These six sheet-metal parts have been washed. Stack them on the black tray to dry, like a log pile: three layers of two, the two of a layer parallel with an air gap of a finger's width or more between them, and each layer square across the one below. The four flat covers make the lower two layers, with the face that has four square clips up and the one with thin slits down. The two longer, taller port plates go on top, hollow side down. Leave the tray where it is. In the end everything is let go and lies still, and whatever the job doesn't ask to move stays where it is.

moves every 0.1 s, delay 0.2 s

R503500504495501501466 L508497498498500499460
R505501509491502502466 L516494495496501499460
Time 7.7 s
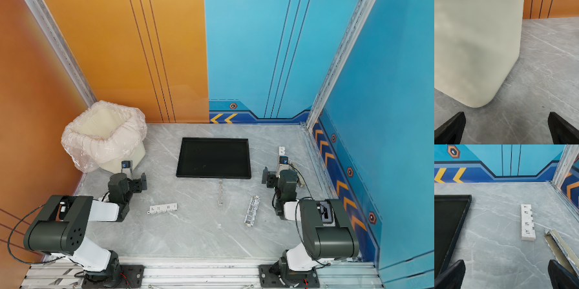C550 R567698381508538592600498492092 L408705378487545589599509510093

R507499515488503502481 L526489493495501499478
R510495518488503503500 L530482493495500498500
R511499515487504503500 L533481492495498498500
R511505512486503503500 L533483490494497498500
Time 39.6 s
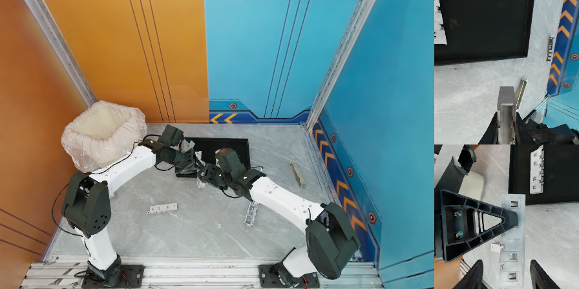C550 R488677359437563544572569504053 L487682371569571513572430503017

R497512501
R497512501498502499500
R497512501497502499500
R498511500
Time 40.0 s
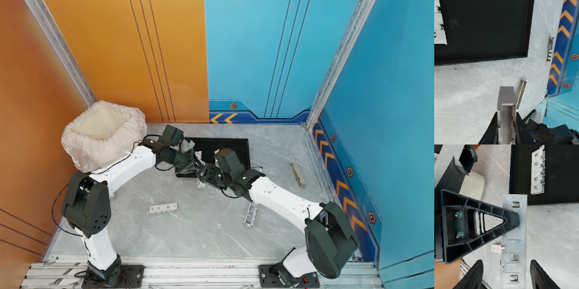C550 R488677359436563545572570504053 L487682371569571513572430503017

R499507500
hold
hold
R500499500501499500471
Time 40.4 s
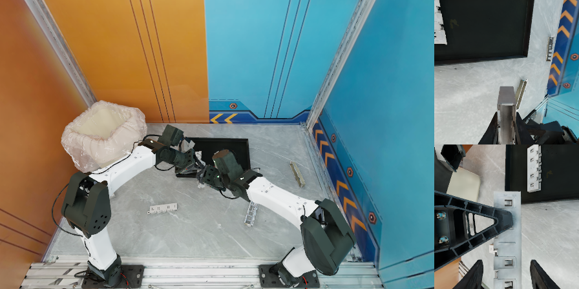C550 R487680359438565544572569501053 L487682371569571513572430503017

R500500500500499500471
R500500500500499500483
R499499499500499500494
R499499499500499500494
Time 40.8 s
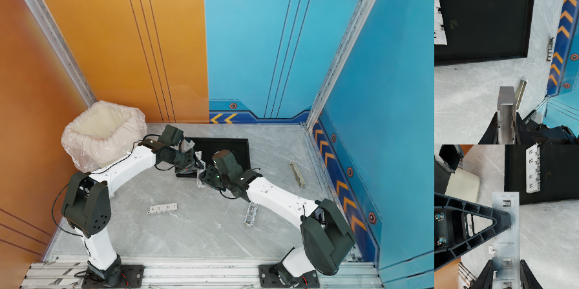C550 R487680359438565545573569500030 L487682371569571513572430503017

R499499500500499500494
R499499500500499500504
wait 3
L500500500500500500540
L500500500500500500540
L500500500500500500529
R500497500
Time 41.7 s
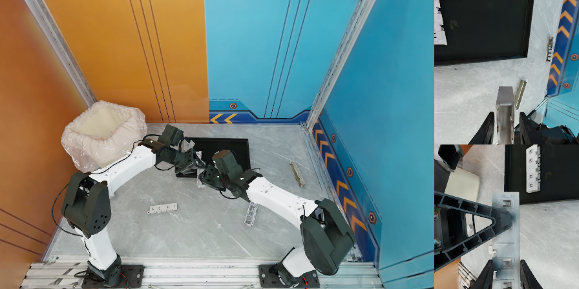C550 R487681359438565544573569501030 L487682371569571513572430502042

R500496500
R500496500
R501496500
R501497500
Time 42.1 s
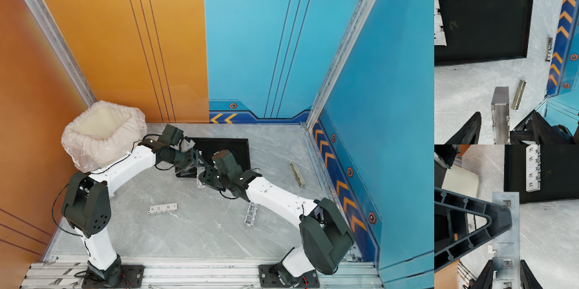C550 R487681359438565544573568501030 L487682371569571513572430502058

R506502500 L493495499
R511508501 L487489499
R516513503501500498500 L480481497
R521518505501500495500 L473471498502502499500
R517512515501500489500 L470470493506510502500
R512506523501500485500 L470472486510518504500
R508506534499500481500 L470482477513524506500
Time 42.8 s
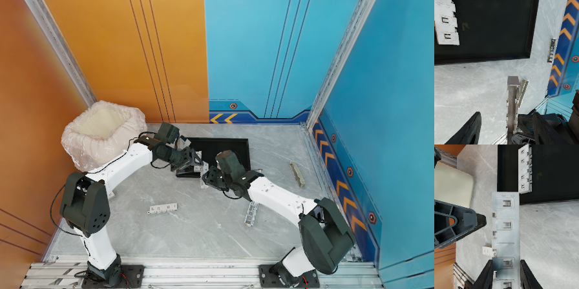C550 R492684361441567544575566501030 L481680372567573512573432504058

R508510540499501479500 L467493469513527507500
R512520541498501477500 L465502464513528508500
R514528538497502476500 L465508462513528509500
R515532533496502476500 L466514460512528509500
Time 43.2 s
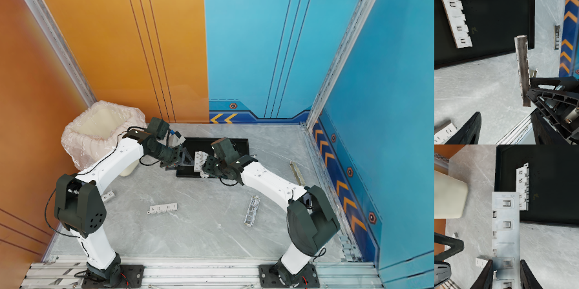C550 R490682372449573545583556503030 L473677369564576508576437484058

R515533530496502477500 L467517463513528510500
R515531524497502478500 L466520466514528510500
R515529520497502479500 L466521468514528511500
R515527514497502480500 L466522469514528511500
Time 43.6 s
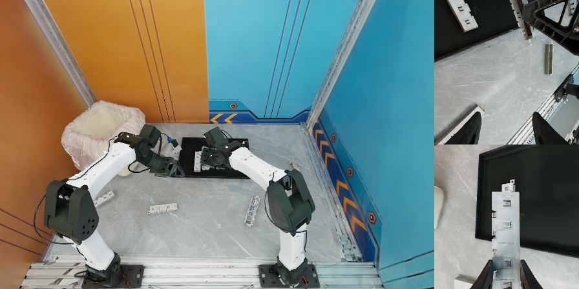C550 R490689386465583544593538503030 L463682359558581500573448456058

R514525511497502481500 L467523470514527511500
R514524508497502481500 L468523471514527511500
R514523506497503482500 L470522474514527511500
R513522504497503483500 L473520479515527511500
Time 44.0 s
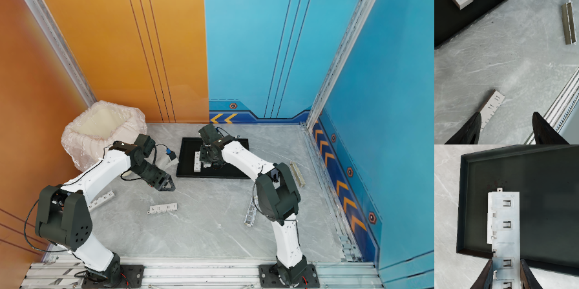C550 R492693392478587544597524502030 L454690350550587496564460434058

R512520501497502484500 L476518483515526510500
R510517498497502487500 L482512488512520508500
R510515498498502488500 L483510490511519507500
R510515498498502488500 L485509491511519507500
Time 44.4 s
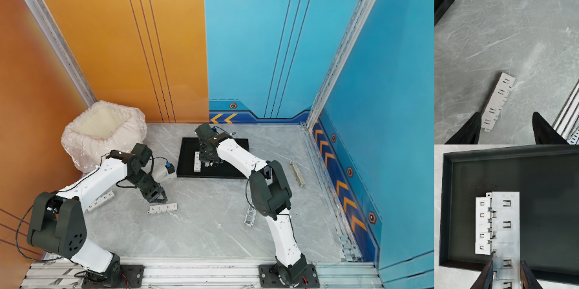C550 R493696394487589544599514501030 L448696345541591495549474417058

R509514499498502489500 L486508490509517507500
R509515498497502490500 L487507490509516507500
R509515497497502490500 L488506491508516507500
R509514496497502491500 L489507489508516507500
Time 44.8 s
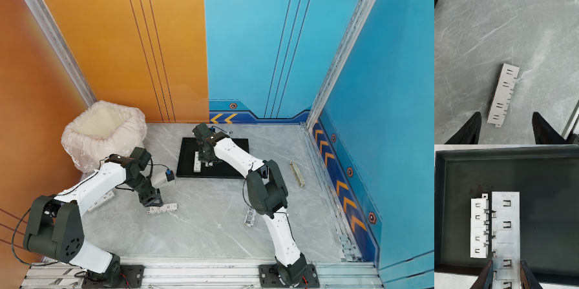C550 R493697395492589544600509501030 L445698344536593497538483409058

R508513496497501491500 L491506491506513506500
R508513496497501492500 L491506490507514506500
R508513496498502492500 L492506490508516507500
R508513496498502493500 L492506490507516507500
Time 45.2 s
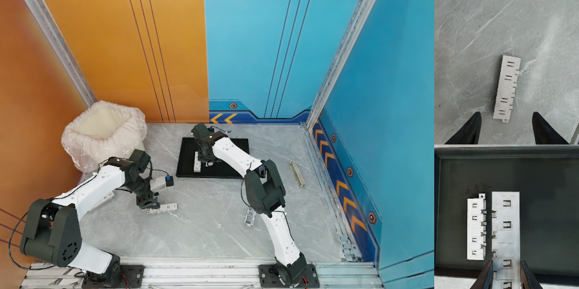C550 R493697396495590544600505501030 L443700343531595500526492404058

R508513496498502493500 L494504492505512506500
R507512496498501494500 L495502494503508504500
R505508497498501496500 L495502493502505503500
R503503498 L496502492501503502500
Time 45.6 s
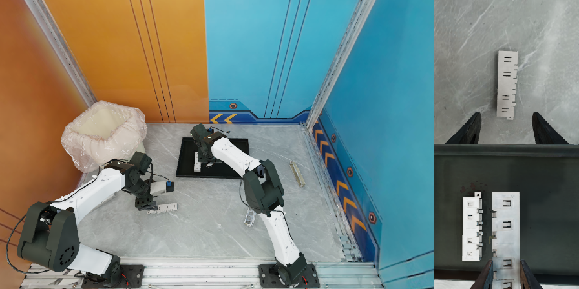C550 R494700395499590543600500501030 L442701342527596502516498401058

R502501499 L496501492
L497501492
L498500494
L498501495
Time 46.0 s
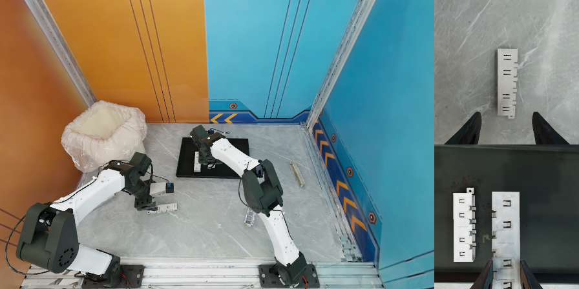C550 R495701394502591542600498500030 L441701342526597503514499401058

L498501497
L499501497
L499500498
L499500498
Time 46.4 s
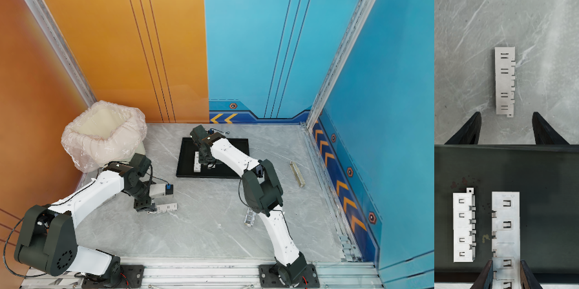C550 R495701394502591542600498500030 L441702341525597503513500401058

hold
hold
hold
hold
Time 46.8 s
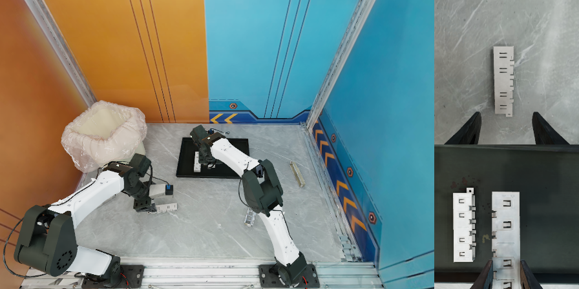C550 R495701394502591542600498500030 L441702340525597503513500401058

hold
R499509503 L501512502
R499516505501499500500 L502521503
R499521507 L503527505
R500524506 L504526509
R500521507 L505522511501500499500
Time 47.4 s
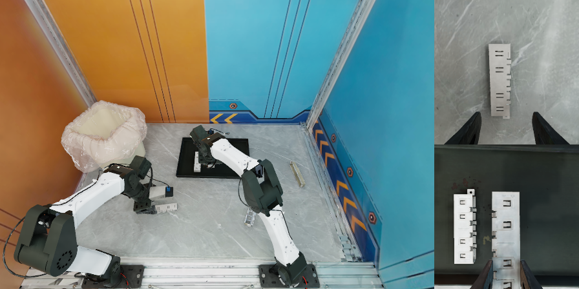C550 R495703395501591542600498500030 L440706339524597501513498401058

R499517506501499499500 L505518511
R499511505 L505512509
R500511504 L504511507
R502512503 L504511506
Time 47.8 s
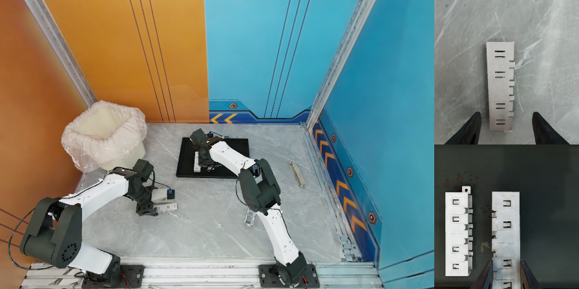C550 R494707396501591542600498501030 L441711340524597501513498401058

R502514503 L504513504
R502516502 L504514503
R502516503 L504514504
R503512502 L504511504
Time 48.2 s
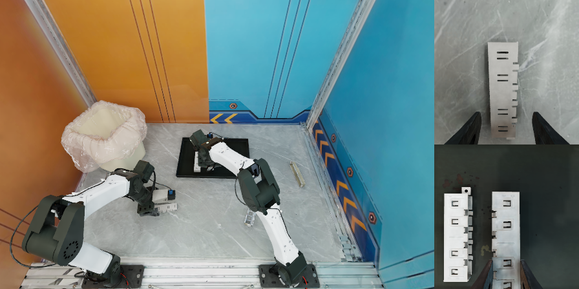C550 R494709397501590543600498501030 L441713341525597502513499401058

R503509502 L503508505
R503506502 L503505504
R503505501 L503505503
R503505501 L503505503
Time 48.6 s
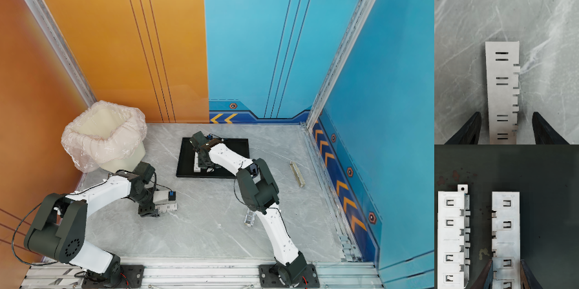C550 R494711397501590543600498501030 L441715341525597502513499401058

R503506501 L503505503
R503505501 L502504502
R503504501 L502502501
R503502501
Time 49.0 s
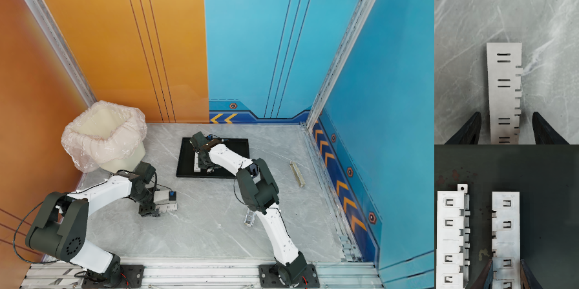C550 R494712397501590543600498502030 L441716341525597502512499401058

R502500501
R502500501
hold
hold
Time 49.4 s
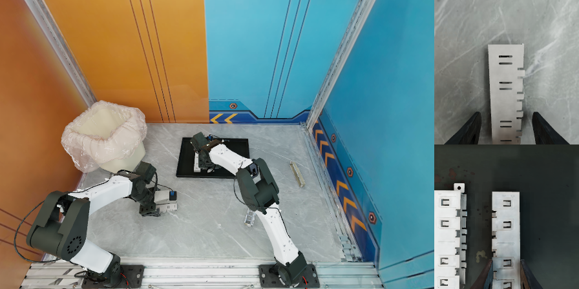C550 R494713397502590543600497502030 L442716342525597502512499401058

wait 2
R500500500500500500524 L500500499499500500466
R500500500500500500524 L500500499499500500466
R500500500500499500516 L500500500500500500481
L500500500500500500492
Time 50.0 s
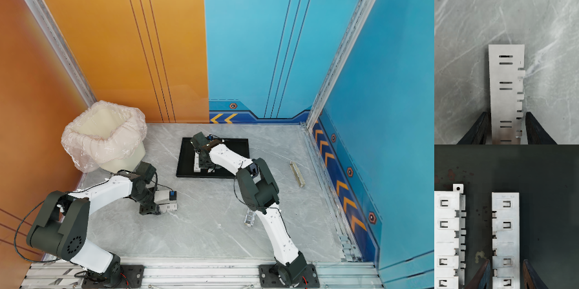C550 R494712397502590543600497502053 L442716342525597502513499401032

L500500500500500500492
L500500500500500500492
R499491499 L500491500
R499482499 L500482500
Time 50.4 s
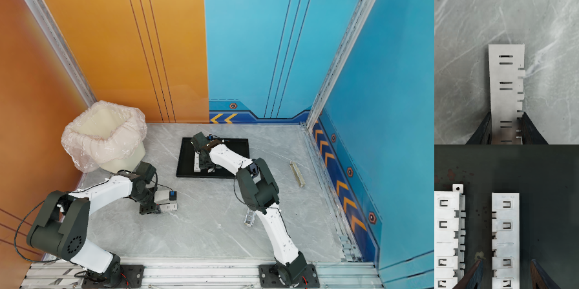C550 R495713397502590543600497502053 L442716342525597502513499401032

R499470499 L501471500501501498490
R499457500 L502461503504501496490
R499448500499501503500 L508457509511502490490
R500445497497502505500 L514457513515504486490
R503452491491504511500 L521460519517505482490
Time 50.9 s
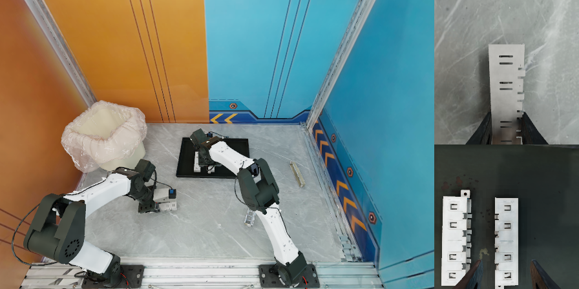C550 R494705399501590544600498502053 L443709342527596503512500401032

R505462485486505516500 L526462526519506481490
R507474478482507520500 L531462533521506480490
R506476474481507522500 L534460537523506479490
R500478476485505519500 L527464532520504483490
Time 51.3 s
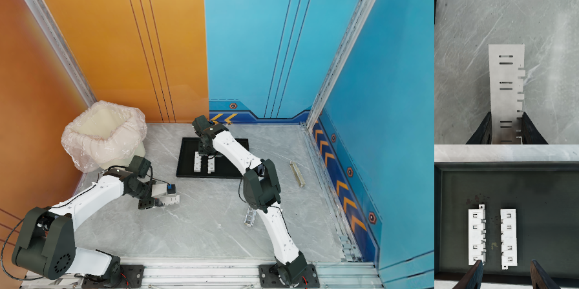C550 R495693400495591541600506499053 L448702344540591511510508401032

R496469475488505521500 L529462533521504483490
R495460474489505523500 L532460535522504482490
R495460477492504520500 L527464530519503484490
R499459478491505521500 L530464532520504483490
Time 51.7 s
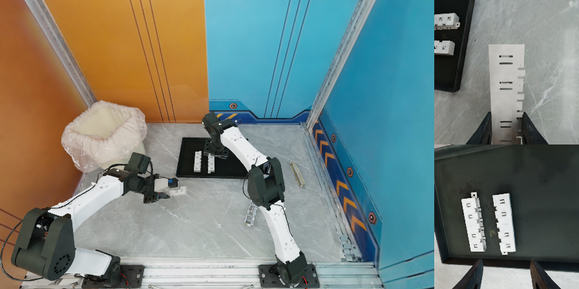C550 R498693395482595525597522488053 L456696352554581522509521403032

R499464476488506523500 L532464534520504482490
R499467473485507525500 L538464537522504480490
R499465473485507526500 L539466539522504479490
R497463473485507527500 L538467538523504479490
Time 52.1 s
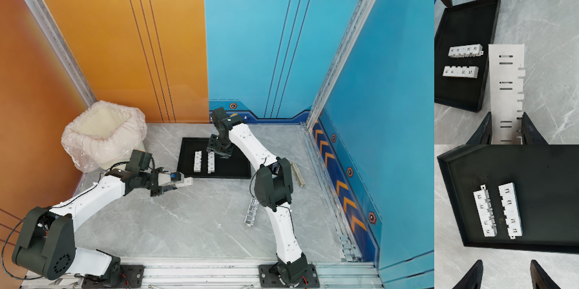C550 R500687393470593520592534480053 L462691358564571530510531405032

R495462474486507528500 L536467537524504478490
R493463475486506529500 L532467533524504478490
R492463478487506529500 L529466531524504478490
R490466484492504523500 L521467523521503483490
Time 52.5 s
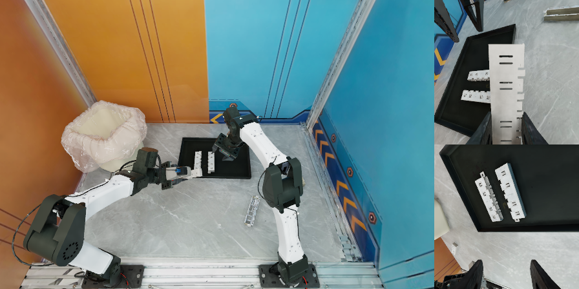C550 R503683387451587509579549463053 L473688368577553537513543411032

R490466485492504523500 L519466520521503483490
R489466485492504524500 L518465518521503484490
R491467486494503521500 L514470515519503486490
R492466488494504521500 L513472514518502486490
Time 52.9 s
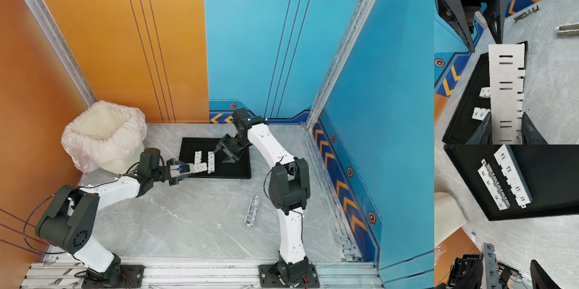C550 R503681384437578504567557452053 L479686373584537540518551416032

R492466489494503522500 L511471512519502486490
R491467487494503521500 L510471511518502486490
R493467488493503522500 L509471510518502486490
R493466488493504523500 L509470510519502486490
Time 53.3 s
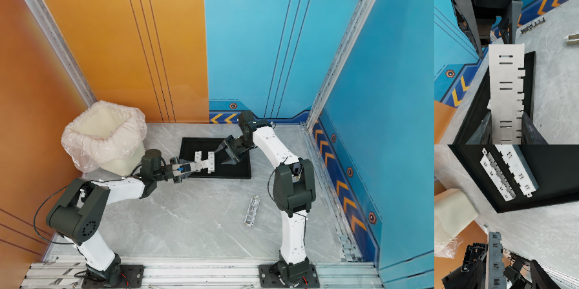C550 R503680382427569502556561443053 L482685376587526541521556420032

R492466489494503521500 L508471508518502487490
R493466489494503522500 L507472507518502488490
R492464490494503523500 L506471506518502487490
R493467490496501520500 L504472504515501489490
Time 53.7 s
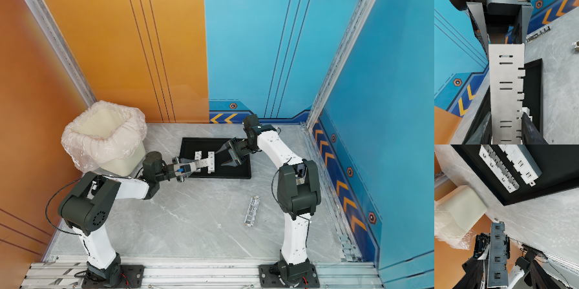C550 R503678381419558502543562435053 L484684378590515541525560424032

R493467493498500515500 L502474503513500492490
R493468494501498511500 L501473502512499494490
R493470493502498509500 L500475502510499495490
R494472492502498508500 L500478502509499496490
